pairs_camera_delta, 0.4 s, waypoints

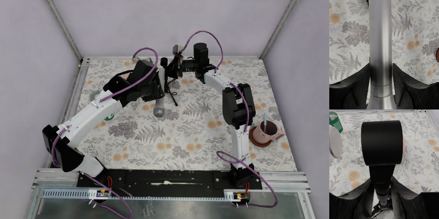R 1 -186 987, -99 0 16, 8 -87 49, 22. L -23 -63 836, 36 -18 91, 90 -18 -40, 31. Camera 945, -2 -51 -86

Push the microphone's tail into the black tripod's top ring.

R: position x=+0 y=+0 z=+0 grip=-22 | L: position x=+4 y=-6 z=+1 rotation rx=+0.5 ry=+0.0 rz=+0.0 grip=-31
